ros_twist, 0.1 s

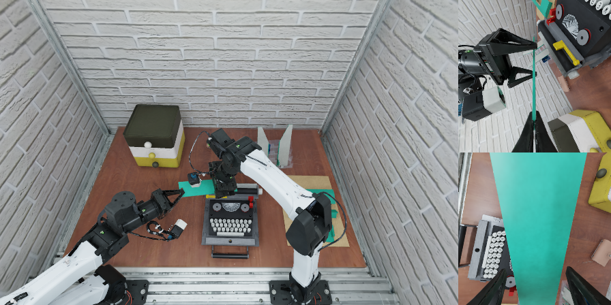R 290 -20 206, 8 34 -94, 96 24 17, 74. L 243 94 236, 64 -74 -21, 9 34 -94, 4. Camera -124 -56 905, 63 -1 -78, 0 -100 1

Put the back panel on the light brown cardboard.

right_twist: {linear: {x: 0.000, y: 0.000, z: 0.000}, angular: {x: 0.00, y: 0.00, z: 0.00}}
right_gripper: {position: 0.071}
left_twist: {linear: {x: 0.002, y: 0.001, z: 0.003}, angular: {x: 0.00, y: 0.00, z: 0.00}}
left_gripper: {position: 0.000}
